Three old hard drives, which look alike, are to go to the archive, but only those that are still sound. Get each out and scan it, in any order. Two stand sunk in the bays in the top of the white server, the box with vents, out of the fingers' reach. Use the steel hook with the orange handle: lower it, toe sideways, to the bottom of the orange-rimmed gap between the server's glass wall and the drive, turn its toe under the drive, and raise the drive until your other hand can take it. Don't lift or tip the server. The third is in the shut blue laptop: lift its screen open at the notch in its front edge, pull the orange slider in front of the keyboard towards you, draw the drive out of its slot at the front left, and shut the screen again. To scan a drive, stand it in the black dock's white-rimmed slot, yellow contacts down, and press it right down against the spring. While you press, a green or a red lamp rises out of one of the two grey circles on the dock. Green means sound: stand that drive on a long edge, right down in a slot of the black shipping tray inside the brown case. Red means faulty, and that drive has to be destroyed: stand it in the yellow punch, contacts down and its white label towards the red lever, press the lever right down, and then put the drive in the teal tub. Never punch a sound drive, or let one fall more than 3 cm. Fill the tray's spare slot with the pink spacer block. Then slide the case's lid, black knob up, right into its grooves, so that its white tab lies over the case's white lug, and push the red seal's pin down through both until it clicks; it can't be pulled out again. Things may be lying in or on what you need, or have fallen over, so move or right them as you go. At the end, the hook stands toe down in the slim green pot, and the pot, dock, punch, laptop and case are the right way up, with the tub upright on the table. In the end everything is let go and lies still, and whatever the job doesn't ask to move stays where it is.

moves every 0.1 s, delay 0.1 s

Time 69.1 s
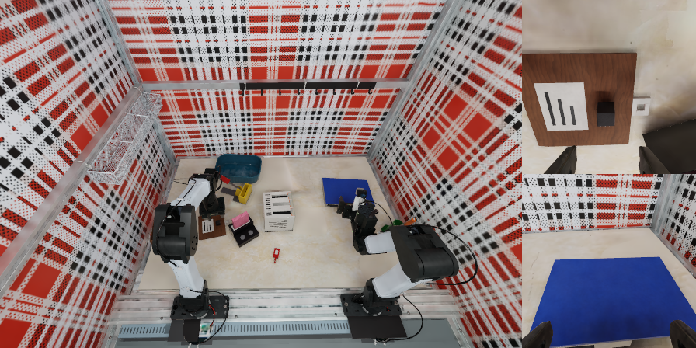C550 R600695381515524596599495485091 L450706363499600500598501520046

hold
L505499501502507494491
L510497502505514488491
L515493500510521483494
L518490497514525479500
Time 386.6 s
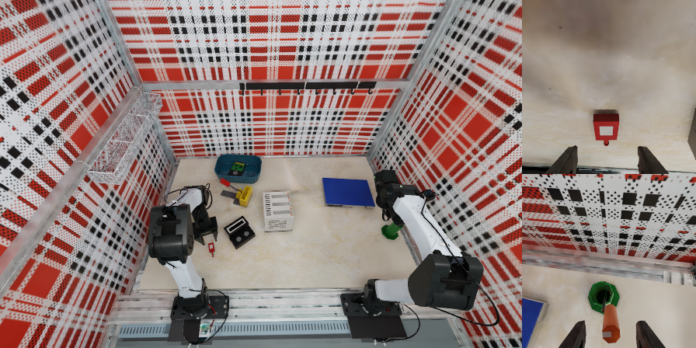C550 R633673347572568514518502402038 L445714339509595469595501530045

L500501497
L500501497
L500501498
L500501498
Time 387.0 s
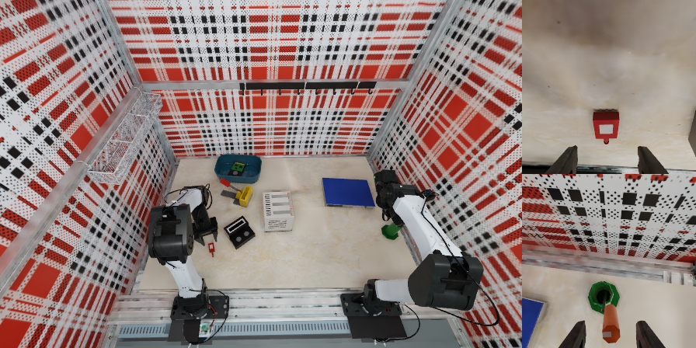C550 R633673347572568514518502402038 L445714338509594468595501530045

hold
hold
hold
hold
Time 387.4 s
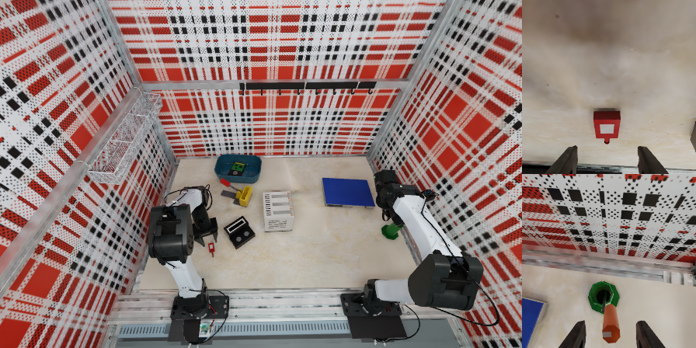C550 R633673347572568514518502402038 L445714337509594467595501530045

L501509501501500500500
L503518500502500500500
L503521497
L504520497501501500500
L502513502
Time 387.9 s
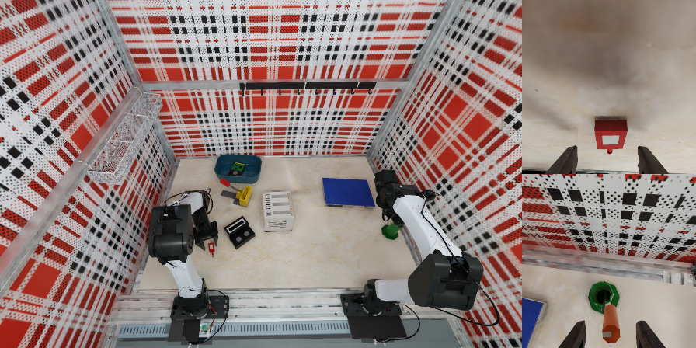C550 R633673347572568514518502402038 L445718334509593465595501530045

L502507506503500500500
L502504507503500500500
L502502507503500500500
L502502506
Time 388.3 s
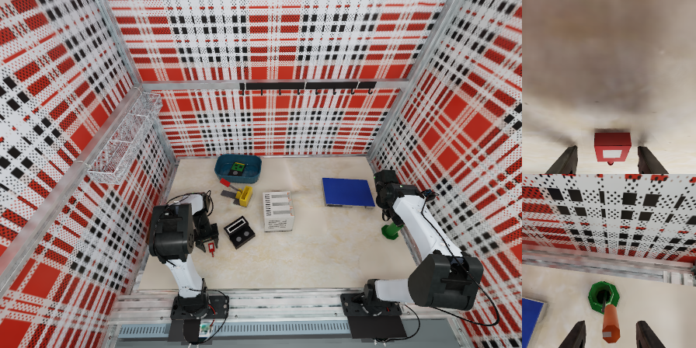C550 R633673347572568514518502402038 L445720334509593465596501530045

L502502505
L502502504502500500460
L502501503501500500460
L501501501501500500477
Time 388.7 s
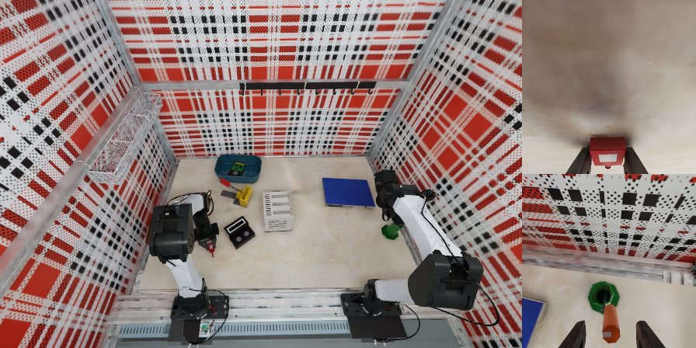C550 R633673347572568514518502402038 L446720335509594467596501529022

L500500501500499500481
L500500501500499500480
L500500501500499500480
L500488497499500500490
L500475493497500500490
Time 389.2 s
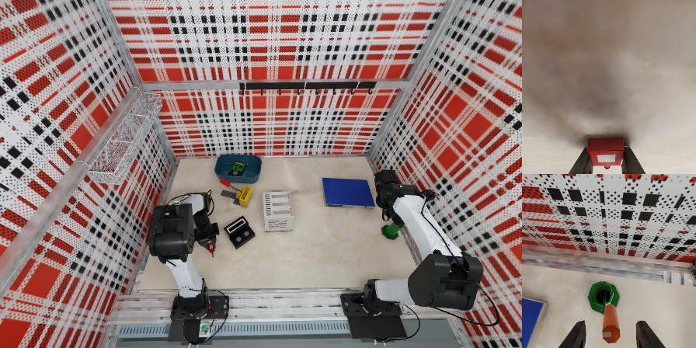C550 R633673347572568514518502402038 L446720335509594467596501529021

L500468497499500500490
L500463503502500500490
L500470503
L500479499
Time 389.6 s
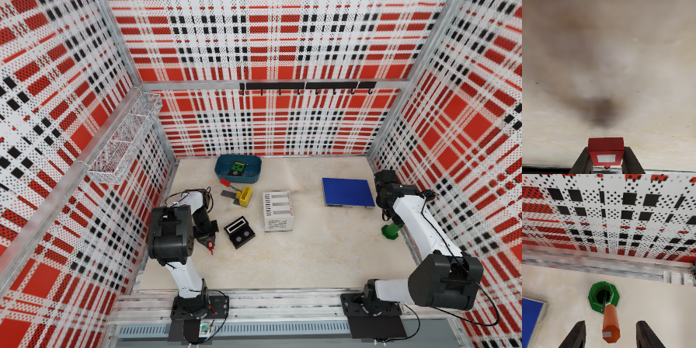C550 R633673347572568514518502402038 L446715336509594467596501530021

L500487495
L499489496
L499490498
L499491500
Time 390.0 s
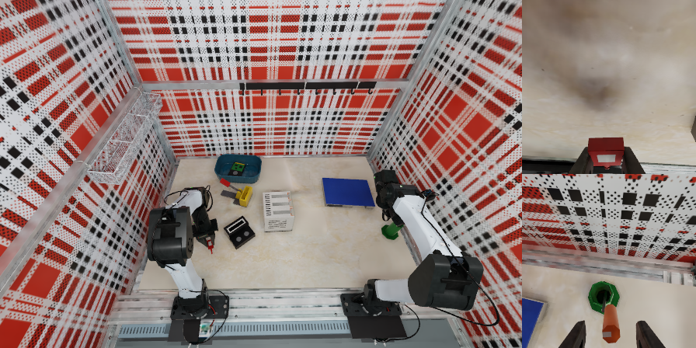C550 R633673347572568514518502402038 L446713335510594467595501530021

L499493501
L499497500
hold
hold
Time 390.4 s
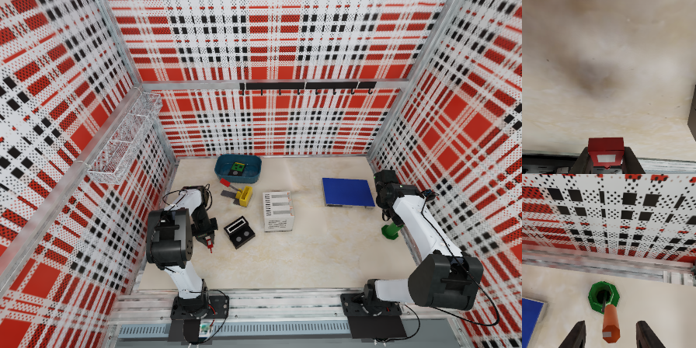C550 R633673347572568514518502402038 L446710335510594467595501530021

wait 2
L490495503503499509490
L481489505506497518490
L473479512513495527490
L469471519519493533490
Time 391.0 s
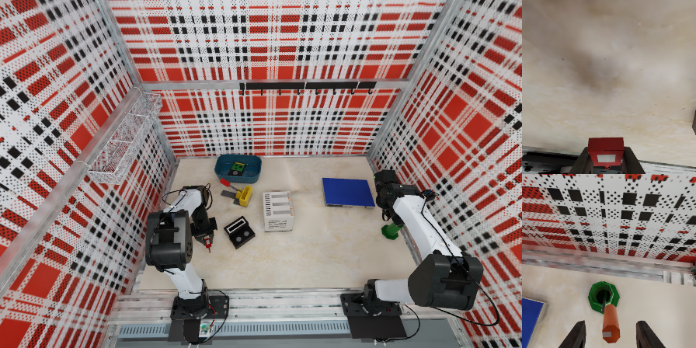C550 R633673347572568514518502402038 L445709335505595469595505530021

L466465525526490537490
L464462529532488540490
L463462531537485539490
L463463532541483538490
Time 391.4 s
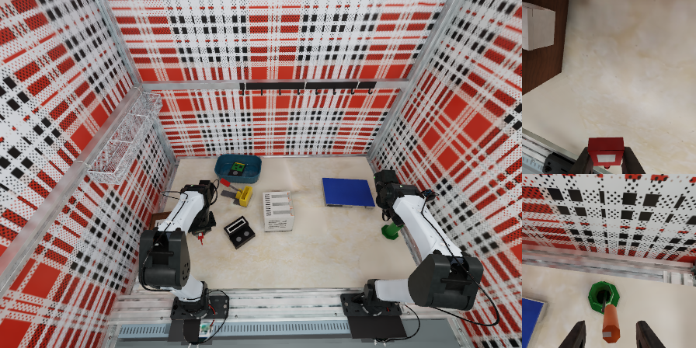C550 R633673347572568514518502402038 L437697341472596494587528540021

L463468529543480535490
L465469530546479533490
L467469531548478530490
L469468531551478527490
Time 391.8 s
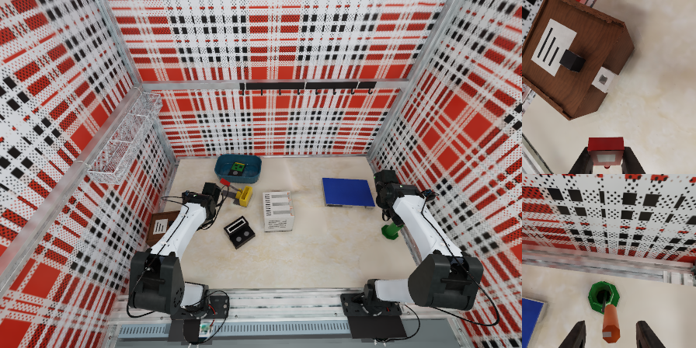C550 R633673347572568514518502402038 L429690345445582517571535561021

L471472528550479524490
L473476523548480521490
L477482519541482517490
L480486515536484513490
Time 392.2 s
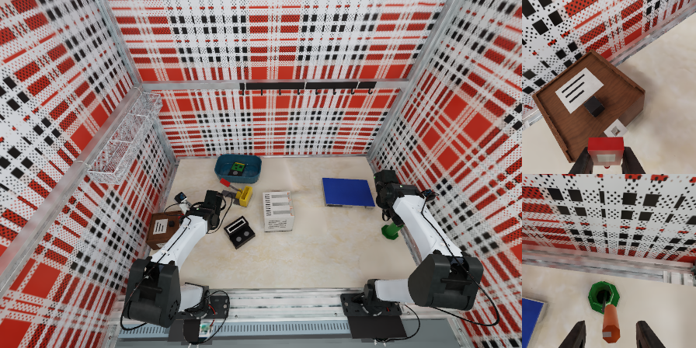C550 R633673347572568514518502402038 L420685351422553534550519584021

L485492512529488510490
L488500509522491508490
L491508506514493506490
L492513503508494505490
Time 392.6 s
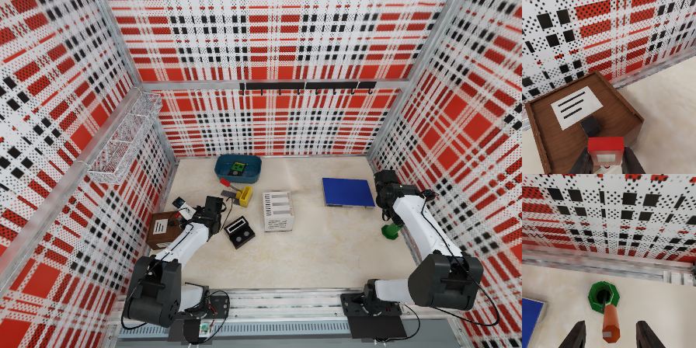C550 R633673347572568514518502402038 L417686353416539538542504590021

L494508502506495504490
L494503501506496503490
L495498502506496503490
L495498501505496503490
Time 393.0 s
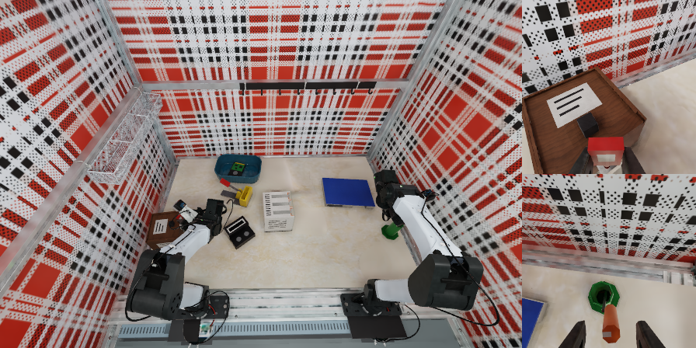C550 R633673347572568514518502402038 L417689353415538537541504591021

L495498501504496503490
L495498500504497503490
L496499500504497502490
L497499500503498502490
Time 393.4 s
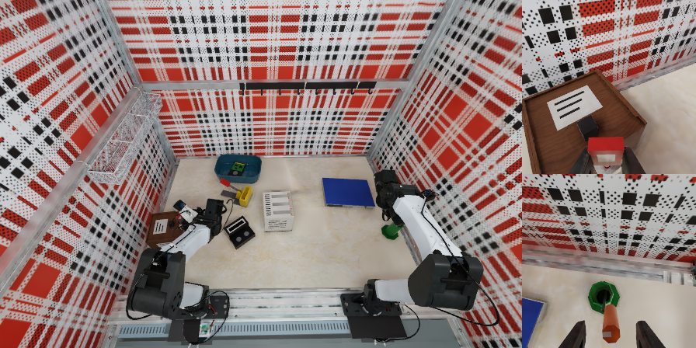C550 R633673347572568514518502402038 L416689353414535536539502592021

hold
hold
hold
hold
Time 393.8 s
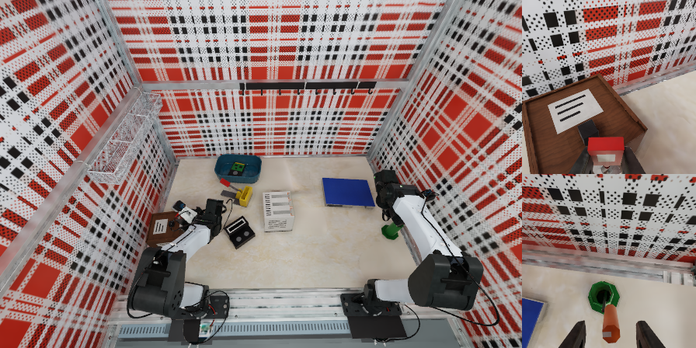C550 R633673347572568514518502402038 L415688354413533536538499593021

hold
L501504500
L501506501500500499490
L501507502
L501507502
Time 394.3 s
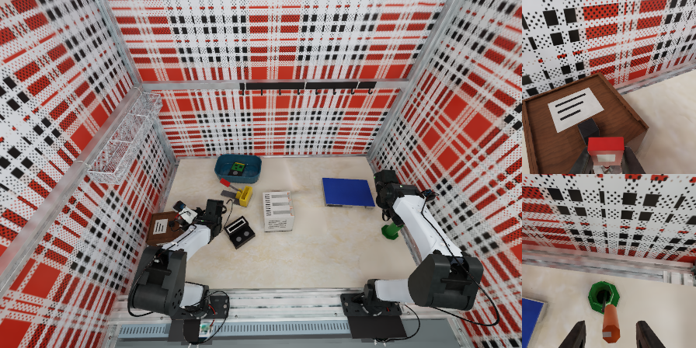C550 R633673347572568514518502402038 L415689353413533536538500593021

L501507502
L501508502
L501509502
L501509502
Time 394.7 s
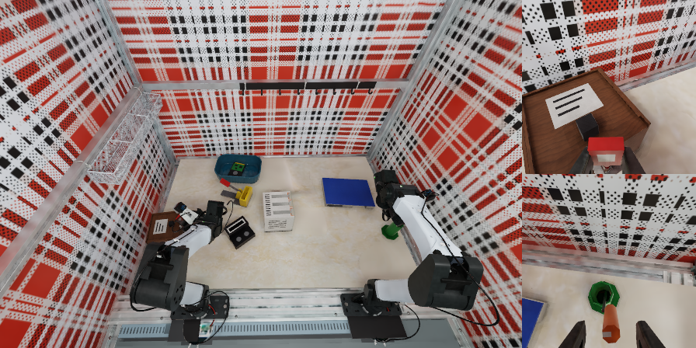C550 R633673347572568514518502402038 L415692354413533535538501593021

L501509502
L501509502
L501507502
L501506501
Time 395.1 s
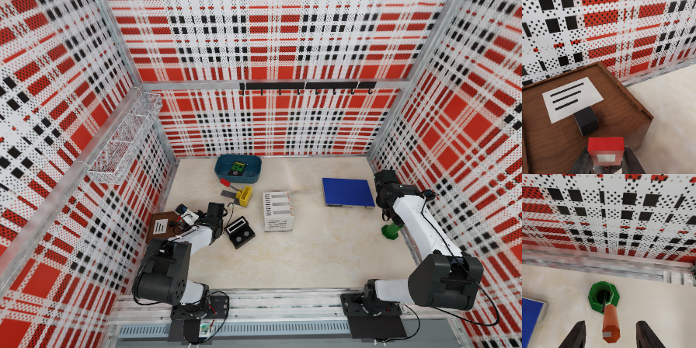C550 R633673347572568514518502402038 L415695354413533535538501593021

L501506501501500499490
L501507501
L501506501
L501505500
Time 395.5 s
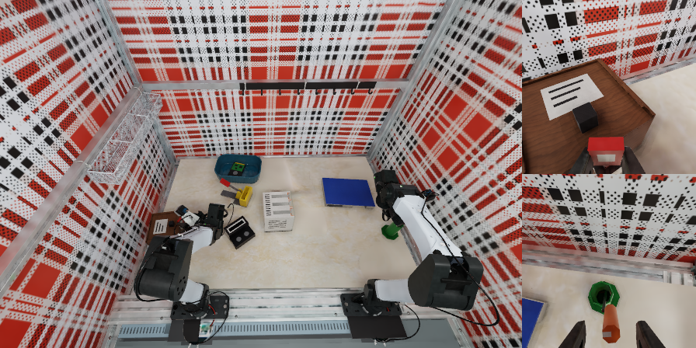C550 R633673347572568514518502402038 L415696354412533535537501593021

L501504500
L501505500
L501505500
L501505500
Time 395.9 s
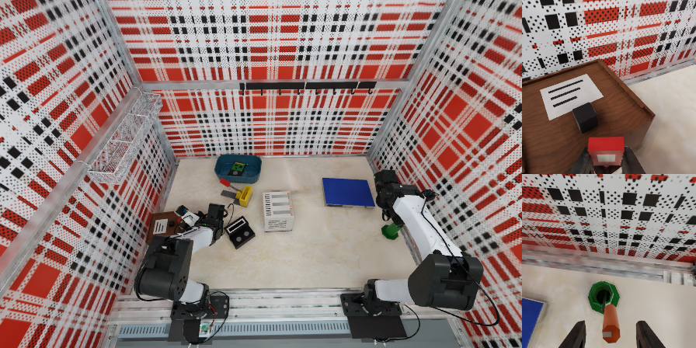C550 R633673347572568514518502402038 L415696354412532535537500593021

L501505500
L501504500
L501505499
L501504499
L501504499
L501504499
L501504500
L501503500
L501501500
L501501500498501498518
L501501500498501499518
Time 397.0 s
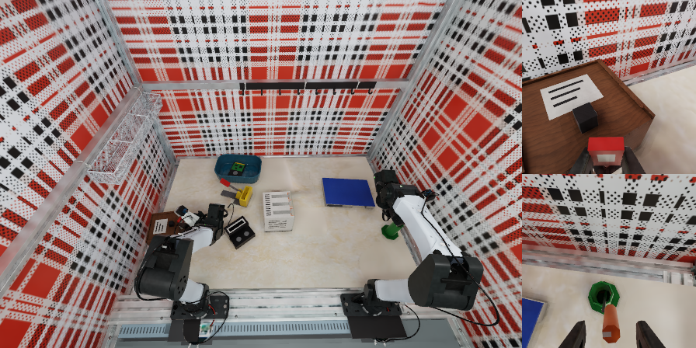C550 R633673347572568514518502402038 L415696354412532535537499593022

L501501500498501499516
L499496501
L499493502
L499492502
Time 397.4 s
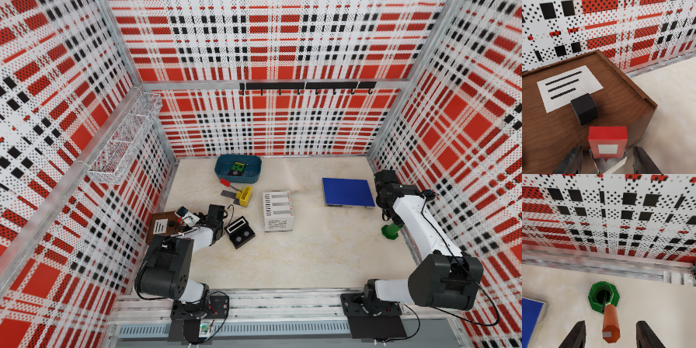C550 R633673347572568514518502402038 L416699353414536535538501592038

L503489493499498502500
L508487485498497503500
L513480482499497503500
L516474482501497503500
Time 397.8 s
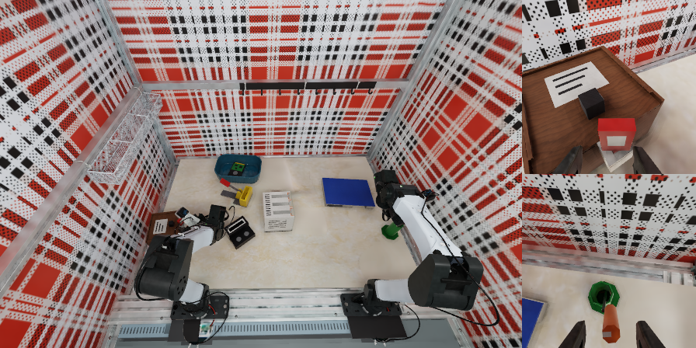C550 R633673347572568514518502402038 L416699351413537533537504593038

L519468486503497503500
L521465490504498503500
L520468494504500503500
L516474495503500504500
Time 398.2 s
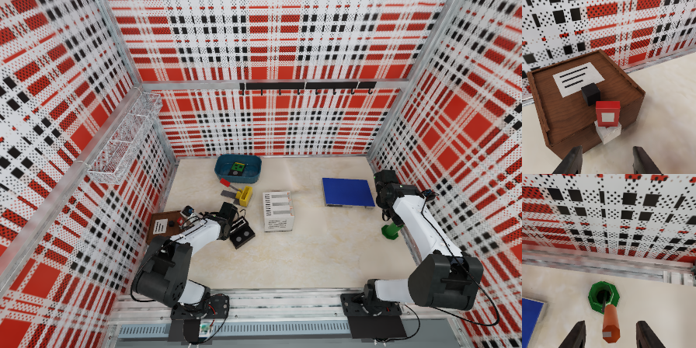C550 R633673347572568514518502402038 L425691350414537535538500593038

L507484495500500505500
L502488496500499505500
L499490497500500504500
L500490500501500504500
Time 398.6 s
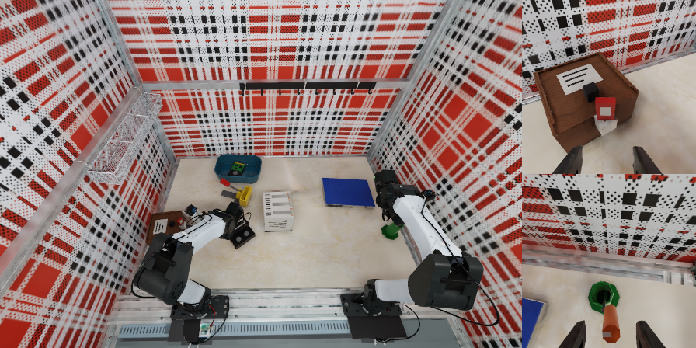C550 R633673347572568514518502402038 L428689348414537535537500593038

L501490502501501504500
L501490502502501504500
L501491502501501503500
L500494501
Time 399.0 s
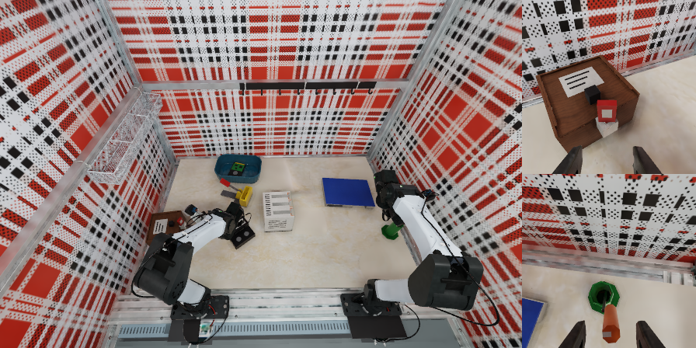C550 R633673347572568514518502402038 L428687348413535535538500593038

L500496501
hold
hold
hold
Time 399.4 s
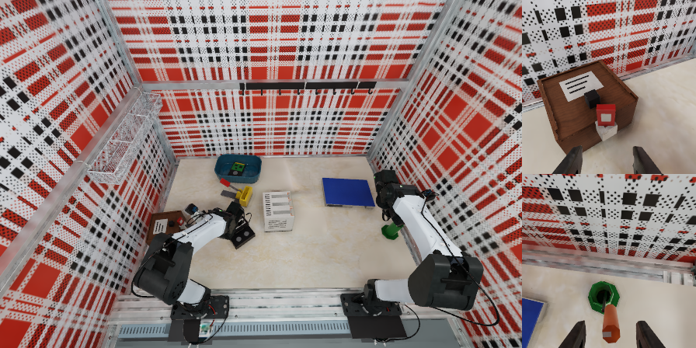C550 R633673347572568514518502402038 L428686348413534535538500593038

hold
R495494492498502500500
R489488484495504500500
R482475487497502500500
R479467492499501499500
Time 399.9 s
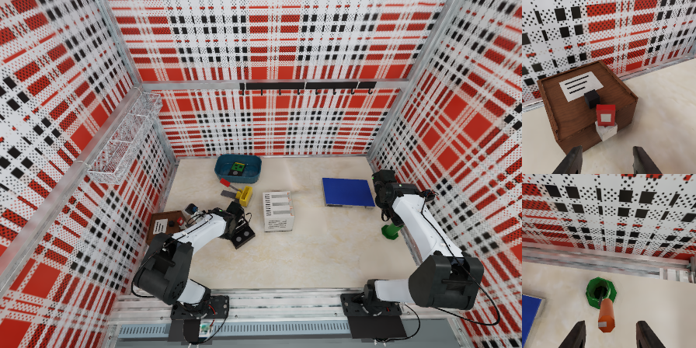C550 R631671345571569513517501402038 L428686348413534535538500593038

R482470497500501499500
R487477498499501498500
R495488496498502498500
R499494495497502498500
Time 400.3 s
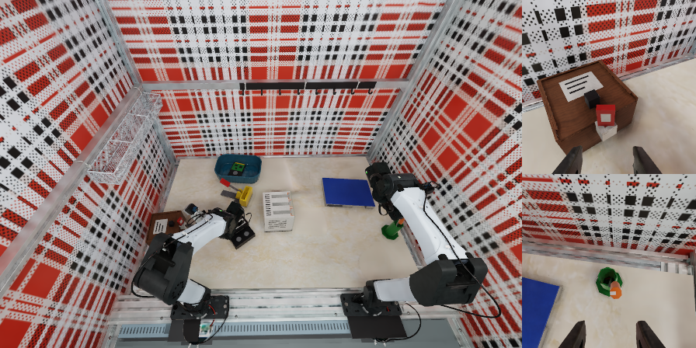C550 R624662346570569517519505402038 L428686348413534535538500593038

R502497495498502497500
R502498498498501497500
R502497499499501497500
R502498499
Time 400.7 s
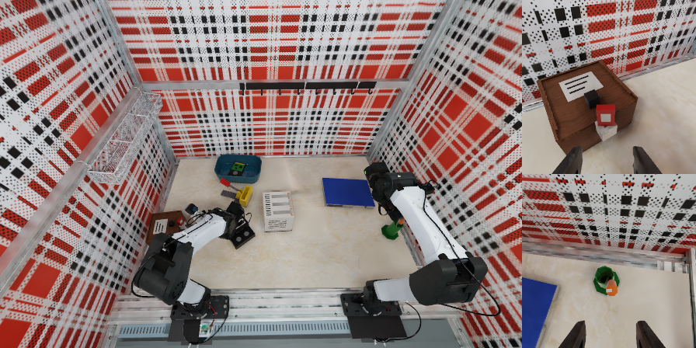C550 R624661345570570515518504402038 L428686348413534535538500593038

R502498500
R501498500
hold
hold
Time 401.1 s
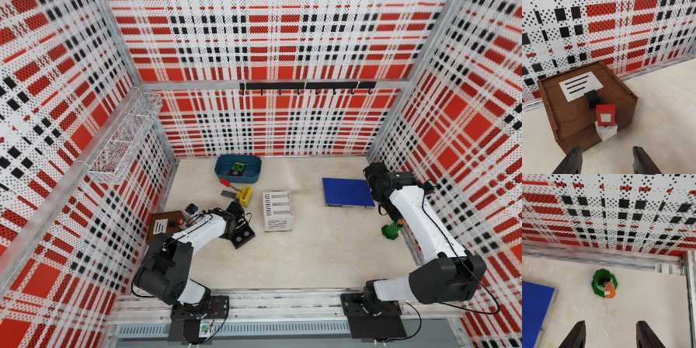C550 R624661345572568514517502402038 L428686348413534535538500593038

hold
hold
hold
hold
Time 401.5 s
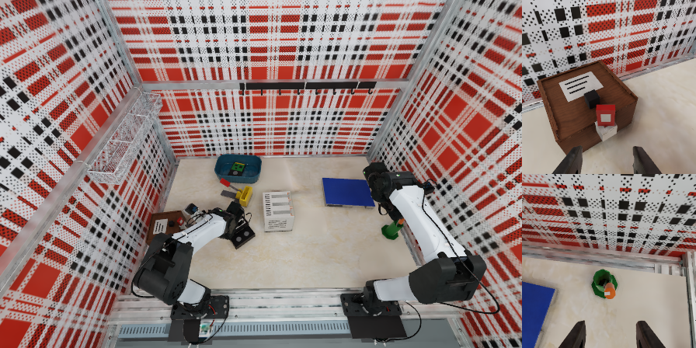C550 R625661345572568514517502402038 L428686348413534535538501593038

hold
hold
hold
hold
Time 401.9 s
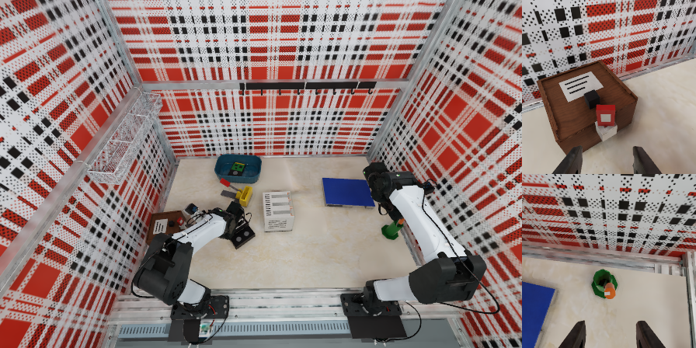C550 R625661345572568514517502402038 L428686348413534535538500593038

hold
hold
hold
hold
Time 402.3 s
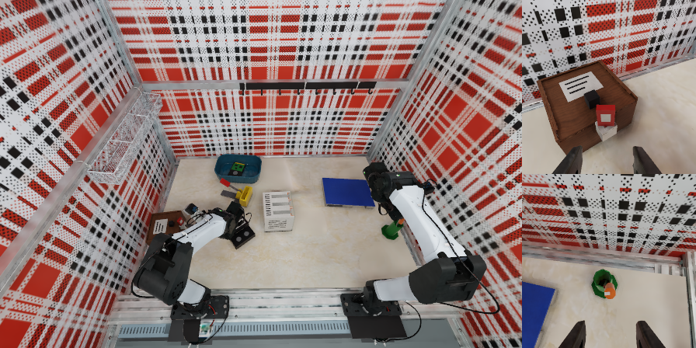C550 R625661345572568514517502402038 L428686348413534536538500593038

done
